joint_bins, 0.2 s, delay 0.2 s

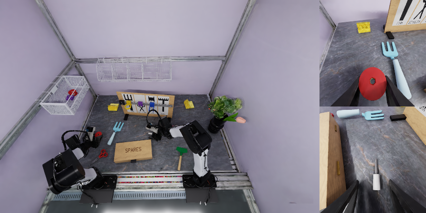R joints 32 112 52 9 -33 -31, 318 3 15, 17 74 -65, 97 -25 -2, 62. L joints 40 76 18 12 45 36, 287 383 63, 83 -22 -51, -26 -97 0, 47. Camera -120 -66 886, 63 0 -77, -1 -100 -1

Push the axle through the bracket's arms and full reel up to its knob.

128 128 127 129 128 128 129 128 128 128 128 128 128 112
